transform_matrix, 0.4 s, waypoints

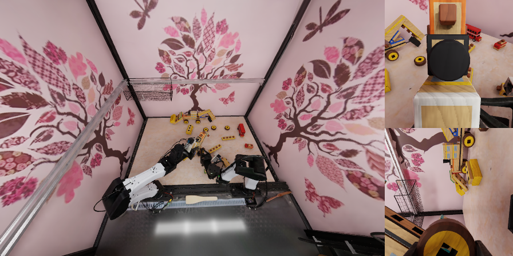R 241 -14 131, 97 25 -4, -5 2 -100, 51. L 248 43 206, 66 -69 -30, -73 -69 0, 31. Camera -140 80 871, 64 -3 -77, -4 -100 0
right matrix: 0.251 -0.046 0.967 0.241 -0.967 0.024 0.252 -0.014 -0.035 -0.999 -0.038 0.131; gripper: 0.051
left matrix: 0.209 -0.726 0.655 0.248 -0.219 -0.688 -0.692 0.043 0.953 0.001 -0.302 0.206; gripper: 0.031

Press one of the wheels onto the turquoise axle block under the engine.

right matrix: 0.257 -0.039 0.966 0.233 -0.966 0.020 0.258 -0.020 -0.029 -0.999 -0.032 0.132; gripper: 0.010
left matrix: 0.215 -0.713 0.667 0.249 -0.220 -0.701 -0.678 0.045 0.951 -0.001 -0.308 0.205; gripper: 0.000
